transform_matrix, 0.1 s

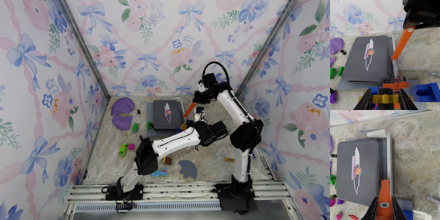R 486 -122 231, 42 34 -85, 8 -94 -34, 20. L 308 -70 254, 85 15 -51, 7 -98 -18, 40. Camera -116 85 900, 62 -1 -78, -1 -100 0
right matrix: 0.906 0.075 0.416 0.486 -0.076 -0.939 0.336 -0.122 0.415 -0.337 -0.845 0.231; gripper: 0.020
left matrix: 0.525 0.066 0.849 0.308 -0.116 -0.982 0.148 -0.070 0.843 -0.176 -0.508 0.254; gripper: 0.040

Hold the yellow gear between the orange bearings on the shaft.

right matrix: 0.907 0.076 0.415 0.486 -0.076 -0.938 0.338 -0.122 0.415 -0.338 -0.845 0.231; gripper: 0.006
left matrix: 0.519 0.069 0.852 0.309 -0.048 -0.993 0.109 -0.074 0.853 -0.098 -0.512 0.244; gripper: 0.026
